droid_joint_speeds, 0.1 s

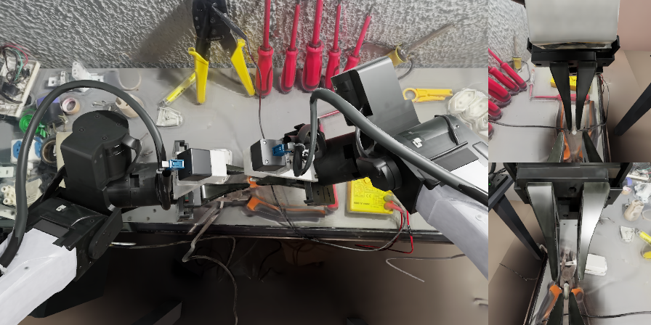R joints 28 122 95 -42 -51 -61, 358 27 120, -16 80 -58, 98 18 -2, 4. L joints -15 102 51 15 59 31, 353 61 135, 17 -94 -30, -98 -18 2, 16. Camera 276 23 609, 21 7 -98, 8 -100 -5

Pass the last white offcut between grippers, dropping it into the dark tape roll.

[0.00, 0.00, 0.00, 0.00, 0.00, 0.00, 1.00, -0.06, 0.08, 0.00, 0.12, -0.05, -0.06, 0.82]
